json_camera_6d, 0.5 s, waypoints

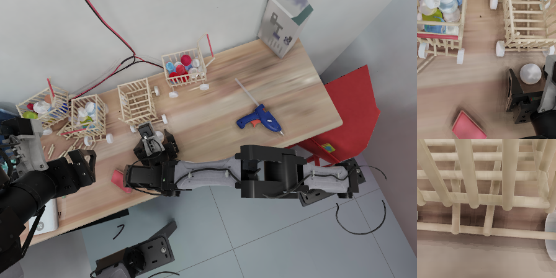R -172 -6 760, -30 -66 69, 94 -35 7, 73. L -280 45 488, 1 -34 94, 96 -27 -11, 87. Camera 760, 0 -21 -98
{"right": {"position": [-0.172, -0.006, 0.760], "rotation": [-0.192, -0.667, -0.719, 0.936, -0.345, 0.070], "gripper": 0.073}, "left": {"position": [-0.280, 0.045, 0.488], "rotation": [-0.291, -0.900, -0.325, 0.957, -0.271, -0.108], "gripper": 0.087}}

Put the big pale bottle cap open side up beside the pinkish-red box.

{"right": {"position": [-0.168, -0.004, 0.763], "rotation": [-0.201, -0.667, -0.718, 0.935, -0.348, 0.061], "gripper": 0.074}, "left": {"position": [-0.280, 0.045, 0.488], "rotation": [-0.292, -0.900, -0.325, 0.956, -0.272, -0.106], "gripper": 0.086}}
